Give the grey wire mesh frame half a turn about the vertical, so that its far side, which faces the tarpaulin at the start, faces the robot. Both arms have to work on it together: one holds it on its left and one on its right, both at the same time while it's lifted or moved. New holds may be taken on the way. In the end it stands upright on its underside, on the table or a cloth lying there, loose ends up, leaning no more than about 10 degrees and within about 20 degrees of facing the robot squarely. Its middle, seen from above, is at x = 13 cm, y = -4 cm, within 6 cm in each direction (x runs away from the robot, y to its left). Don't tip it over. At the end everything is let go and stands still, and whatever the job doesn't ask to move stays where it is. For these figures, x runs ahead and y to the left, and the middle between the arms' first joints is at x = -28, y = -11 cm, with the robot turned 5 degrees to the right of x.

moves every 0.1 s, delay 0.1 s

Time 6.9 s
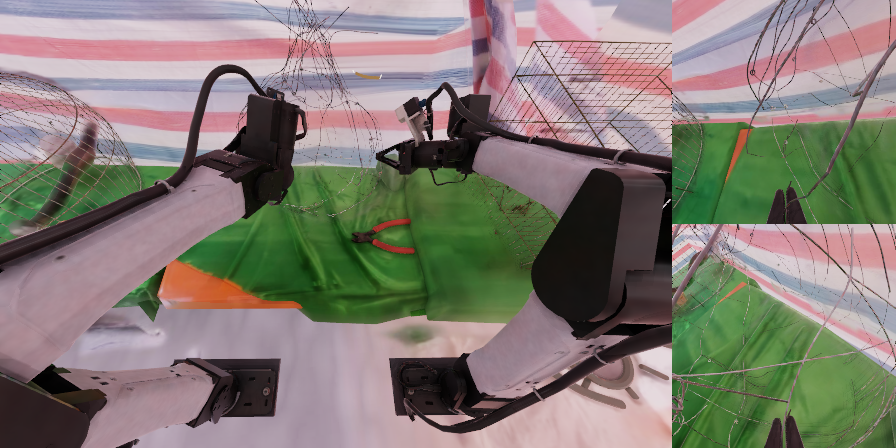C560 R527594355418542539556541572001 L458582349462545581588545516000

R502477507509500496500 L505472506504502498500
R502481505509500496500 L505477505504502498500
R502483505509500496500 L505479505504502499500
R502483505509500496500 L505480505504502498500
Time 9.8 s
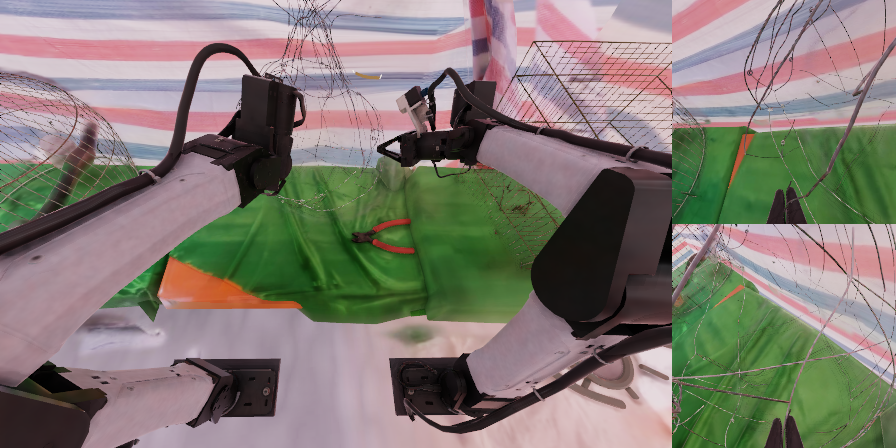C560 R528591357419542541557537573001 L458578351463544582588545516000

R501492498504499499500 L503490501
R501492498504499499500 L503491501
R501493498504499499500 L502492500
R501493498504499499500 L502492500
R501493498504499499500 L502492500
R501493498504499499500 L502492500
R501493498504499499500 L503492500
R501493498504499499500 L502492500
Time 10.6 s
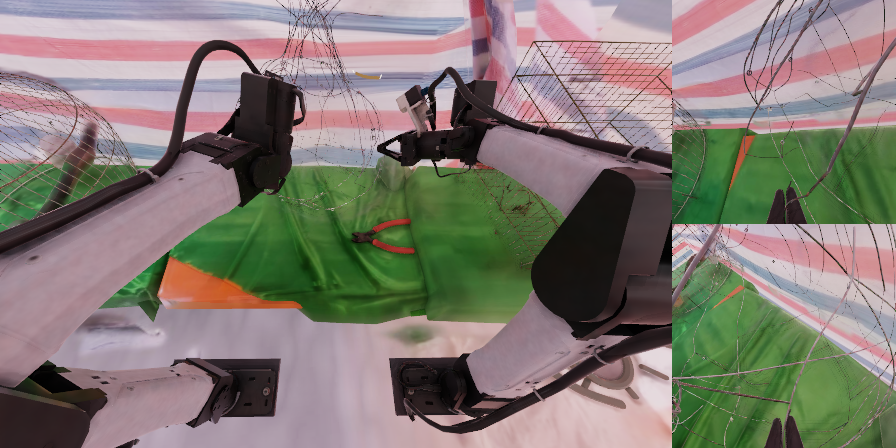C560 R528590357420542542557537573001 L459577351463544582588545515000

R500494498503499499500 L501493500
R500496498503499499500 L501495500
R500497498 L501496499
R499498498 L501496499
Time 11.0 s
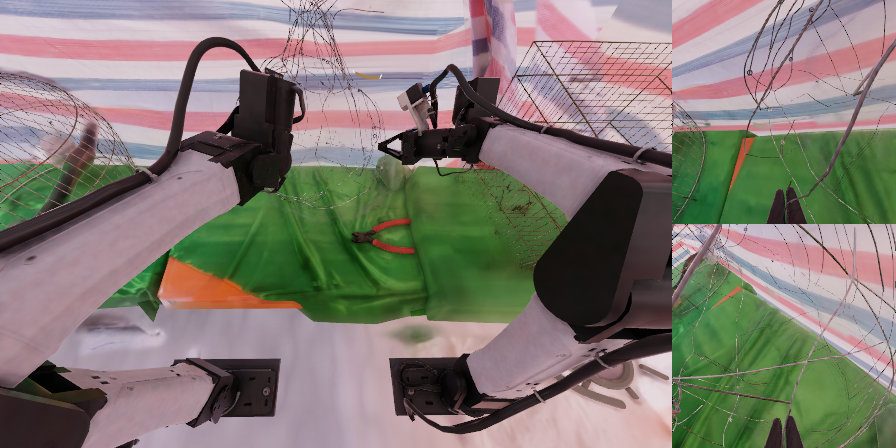C560 R528589358420542543558535573001 L459577351464543583588544515000

R499499498 L501496499
R499499498 L501496499
R499499498 L500497499
R496499490501501500500 L497497497500503499500
R493498482501504500500 L493497496500506499500
R487498469500508499500 L488498493500510498500
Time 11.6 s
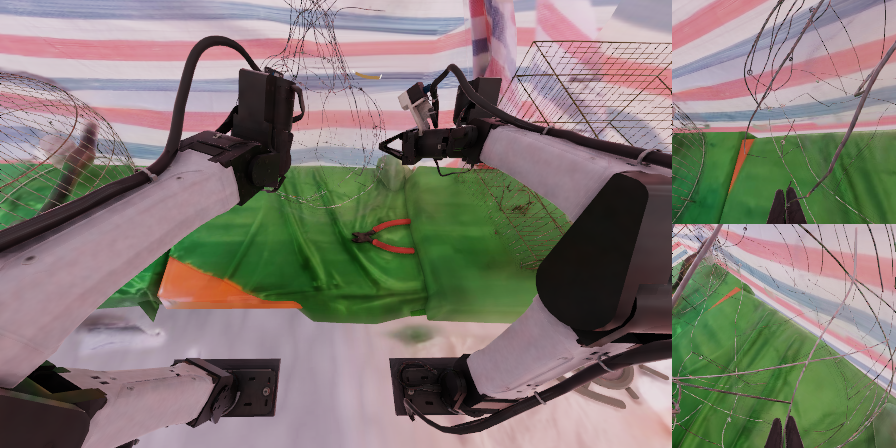C560 R528588357421542545560534573001 L459576352466543584589544514000

R481500461498510499500 L482502490499512498500
R480505461496510499500 L482507489497512499500
R480509461495511500500 L484510491497513499500
R479511460495512500500 L485513492496514499500
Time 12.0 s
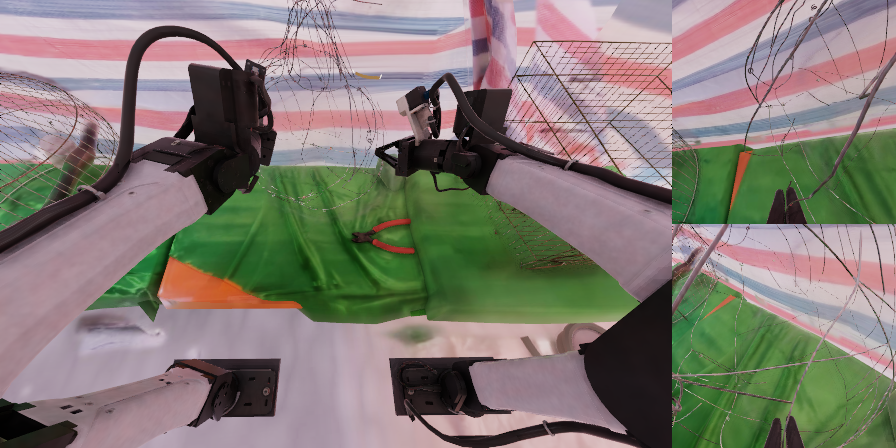C560 R524584346428542556569530566002 L454573350477542588591542503000

R478512458494513500500 L484514491496515499500
R484511471495509500500 L490513493497511498500
R484511472495509500499 L492512493497511499500
R482514469495511500499 L491514493497512499500
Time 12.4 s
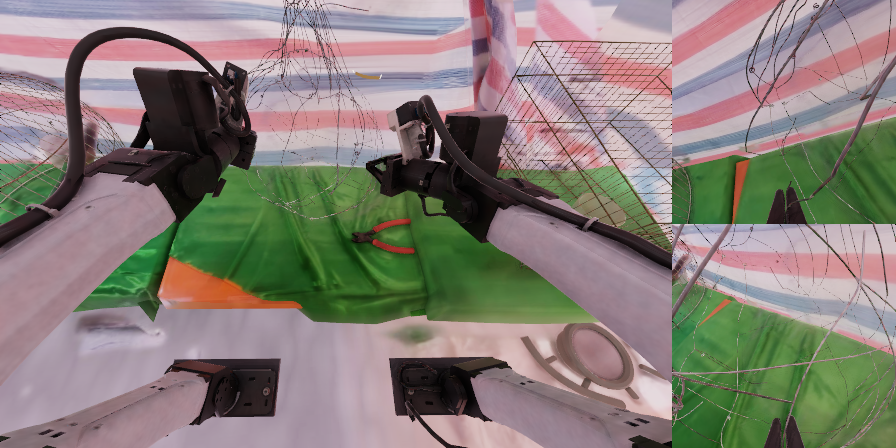C560 R518583335437542565577530556002 L450572349490543590590542491000

R482516468494511500499 L490515491496512499500
R480514467495512501499 L491513492497513499500
R479515466495513500499 L491513492497515499500
R484517473495511500499 L494515493497512499500
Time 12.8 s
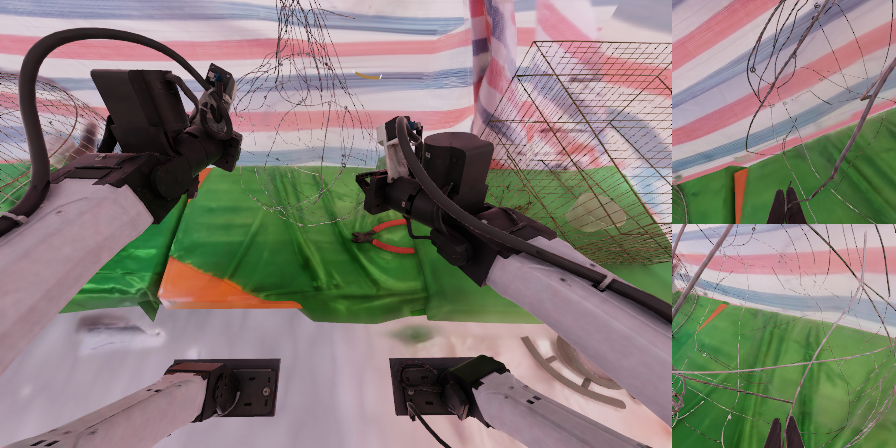C560 R511583325445542572583530546002 L446572349501543590589542479000

R485517474495512500499 L496515493497512499500
R483519472495514499499 L496516492496513499500
R480524468495516499499 L495522492496515499500
R480529467494517499499 L497527492496517499500
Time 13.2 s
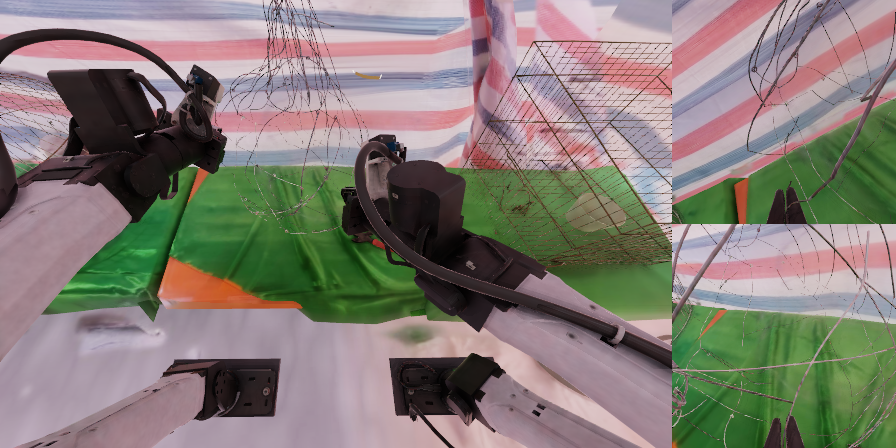C560 R504582316453540578588531537002 L442572348512542590585542469000

R489529477494513498499 L502527493495513498500
R492535482494512498499 L504535495495512498500
R492543484494512497499 L504542496495511498500
R495547488494510497499 L503546496494509499500
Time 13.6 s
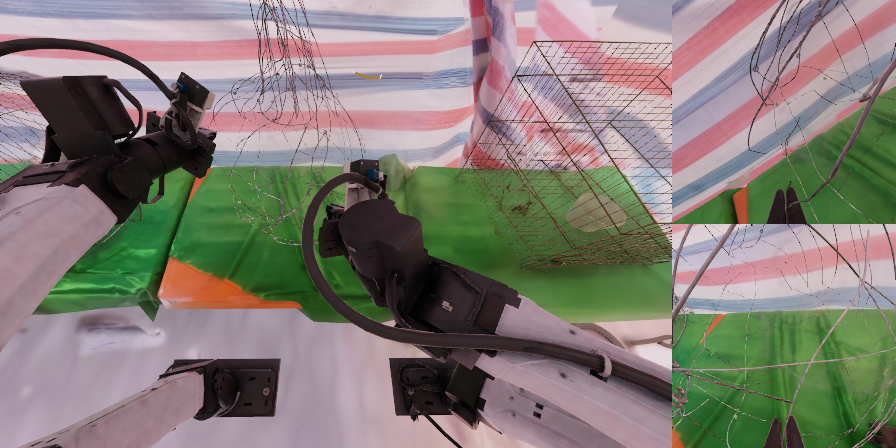C560 R497584308461539583591532528002 L440574347522541589581543461000

R499546494494508497499 L504544496494507499500
R503538497494505497499 L506535496494505498500
R504532498495504497499 L505529495494504498500
R504527498495503496540 L505523494495503498540
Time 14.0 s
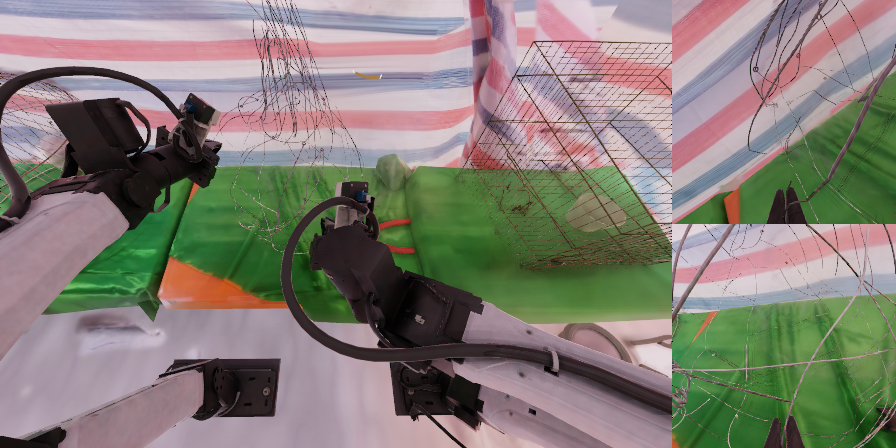C560 R495590306464540584591533523002 L440580347526542587579543456000

R505524497495503496540 L504521493495503498540
R509517487495504497528 L500517481494502497523
R513511477494505498505 L497513470493501496500
R525502482498502499500 L496505460493499497500
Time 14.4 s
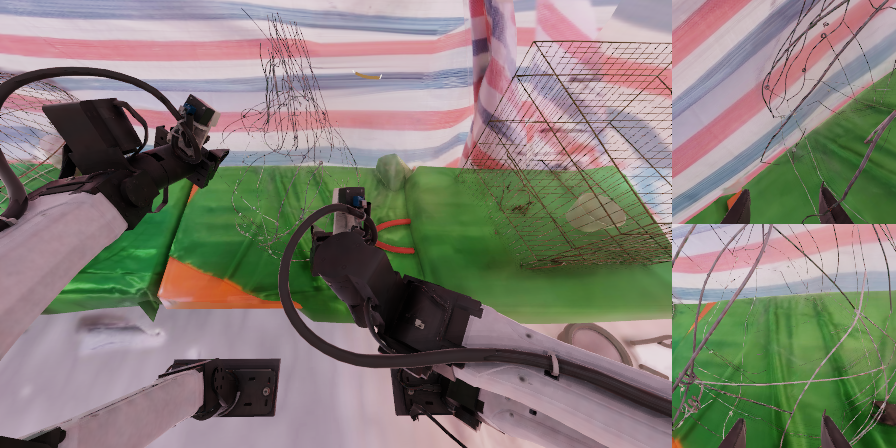C560 R495591303464543583592528526044 L439579346526542587578544456040

R534495494502500501500 L497498456494498498500
R533501499501499499500 L499502463495499498500
R530510510501494495500 L501507470494498498500
R527516519501490492500 L504514474492497498500
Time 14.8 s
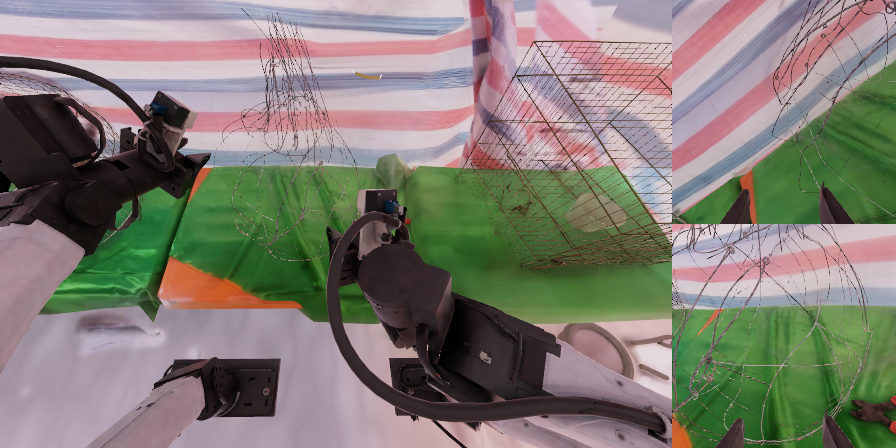C560 R504584299461536585591527531045 L436572334522542588578547459040

R525517524501487492495 L506515475491495498500
R518515523501483492495 L505512476492493499500
R512515524500480493500 L505512477492492500500
R509516525500479493500 L509513478492492500500
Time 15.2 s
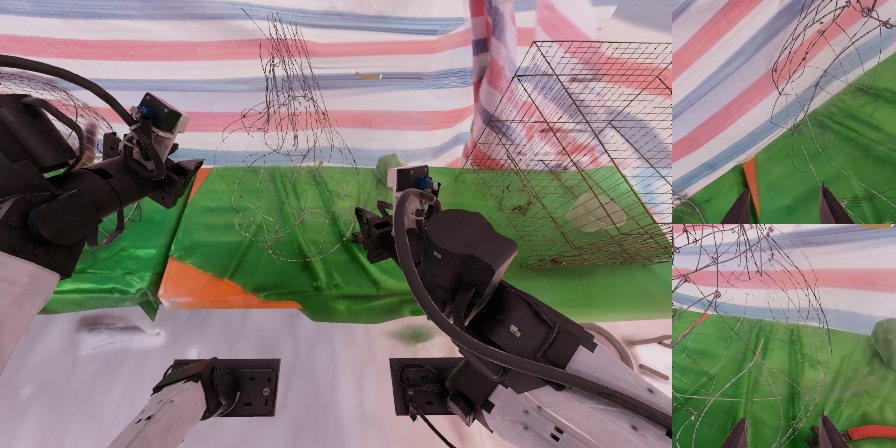C560 R517581309458531585591516539041 L437569327518544588579548461040

R505516528500478493500 L511512478492491499500
R503511531501477494500 L511512479492490499500
R498504524500481498500 L507514484493490498500
R496499526502481499500 L507513486493489498500
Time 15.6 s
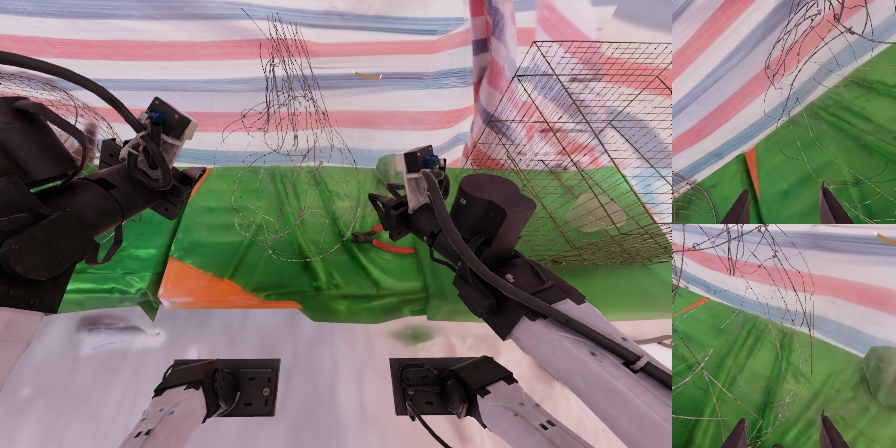C560 R522584320447532579584503555041 L441566320512546588578551463040

R497499531502481499500 L509514485492489499500
R500502532501484499500 L509513486493490499500
R498504532501483498500 L509508487494488499500
R496502535502482498500 L511506487494487500500
